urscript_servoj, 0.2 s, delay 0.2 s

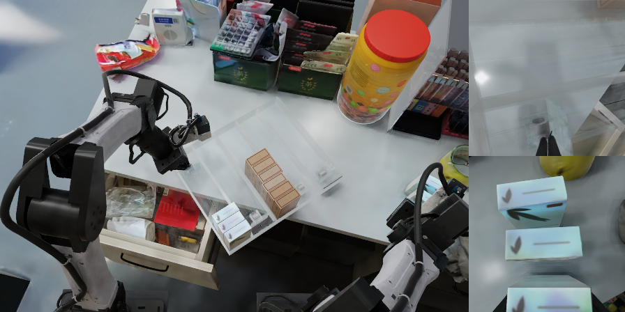R joints -51 69 29 -12 -7 -8, 205 -426 77, 49 -41 -77, -64 -77 0, 55. L joints -8 112 73 -52 28 53, 332 80 44, -7 -45 -89, -86 -42 29, 0. Camera -21 -42 860, 42 1 -91, 2 -100 0
servoj([-0.8917, 1.1972, 0.5019, -0.2044, -0.1163, -0.1476]) # right
rq_move(102) # right
servoj([-0.1435, 1.9614, 1.2780, -0.9075, 0.4869, 0.9240]) # left
rq_move(255) # left

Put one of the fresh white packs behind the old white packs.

servoj([-0.8477, 1.0025, 0.7133, -0.5431, -0.0777, -0.1019]) # right
rq_move(139) # right
servoj([-0.1402, 2.0164, 1.2732, -0.8984, 0.3951, 0.9467]) # left
